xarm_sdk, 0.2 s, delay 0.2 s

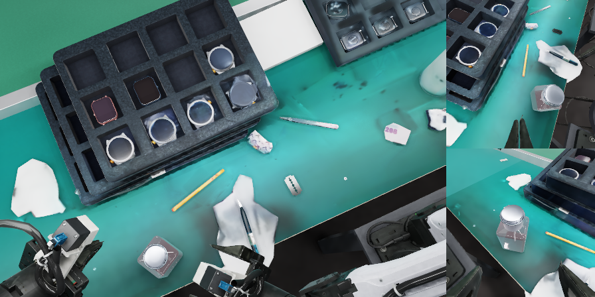R 98 106 134, 67 56 -49, 65 -76 2, 81. L 204 248 198, 26 -67 -69, -92 -40 3, 0. Camera 100 77 851, 25 -11 -96, -41 -91 0
right.set_servo_cartesian([97.8, 106.0, 134.1, 177.8, -60.5, 42.6])
right.set_gripper_position(754)
left.set_servo_cartesian([204.5, 248.1, 197.5, 177.1, -46.2, -64.5])
left.set_gripper_position(0)

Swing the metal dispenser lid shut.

right.set_servo_cartesian([98.5, 99.0, 141.5, 177.6, -60.8, 43.2])
right.set_gripper_position(756)
left.set_servo_cartesian([210.1, 245.7, 218.6, 180.2, -49.7, -66.1])
